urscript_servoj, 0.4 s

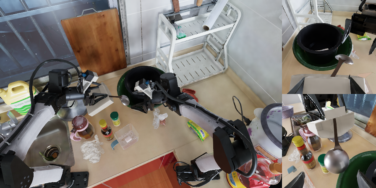R joints 24 83 54 -2 -53 -21, 295 -29 218, 14 94 -31, 98 -17 -7, 78. L joints -11 78 65 -26 50 30, 327 113 259, 34 -85 -41, -92 -39 4, 60. Camera -112 -47 875, 55 -2 -83, -5 -100 -1
servoj([0.4169, 1.4562, 0.9463, -0.0368, -0.9233, -0.3716]) # right
rq_move(39) # right
servoj([-0.1948, 1.3616, 1.1270, -0.4586, 0.8775, 0.5210]) # left
rq_move(88) # left

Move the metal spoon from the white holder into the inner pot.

servoj([0.4461, 1.5445, 1.0283, -0.0711, -0.8951, -0.2864]) # right
rq_move(38) # right
servoj([-0.1900, 1.3450, 1.1298, -0.4411, 0.9193, 0.5388]) # left
rq_move(117) # left
